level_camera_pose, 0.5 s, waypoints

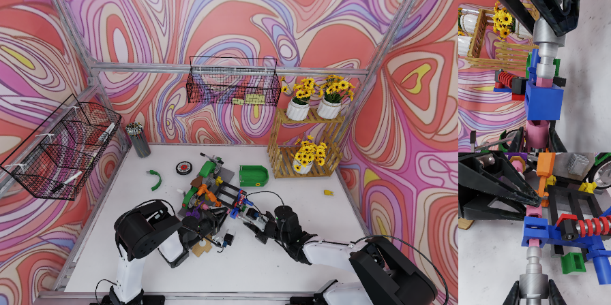R 92 751 356, -71 49 51, 47 -21 86, 24. L 0 749 394, 72 14 68, 0 98 -19, 21. Camera 818, 2 72 70, 100 -2 0
R523688339429549551547479586024 L500687348572514568500598481021

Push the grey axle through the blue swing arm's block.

R521688341429549550547480586000 L500687349572513568500598481016
